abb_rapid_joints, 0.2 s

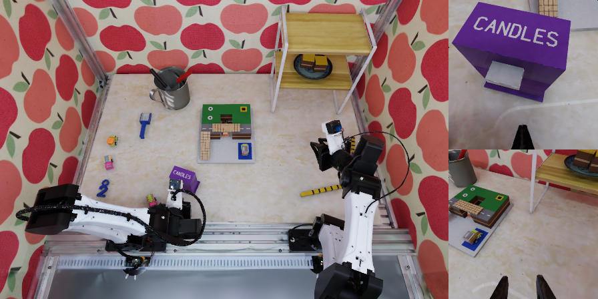R joints -20 41 36 -30 -39 -25, 260 -288 215, 80 37 -47, 41 -91 0, 28. L joints -89 62 20 -40 -47 -82, 126 158 57, 73 -10 -67, -10 -99 4, 0. Camera -177 -2 968, 48 1 -87, 0 -100 -1
T_ROB_R: MoveAbsJ [-20.4,41.5,35.6,-30.4,-39.0,-24.6], vmax, fine, tool0;
T_ROB_R: g_MoveTo 27.7;
T_ROB_L: MoveAbsJ [-89.3,62.2,20.3,-40.0,-47.0,-81.6], vmax, fine, tool0;
T_ROB_L: g_MoveTo 0.0;

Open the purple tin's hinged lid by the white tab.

T_ROB_R: g_MoveTo 28.0;
T_ROB_L: MoveAbsJ [-87.2,59.8,17.7,-38.7,-49.1,-78.1], vmax, fine, tool0;
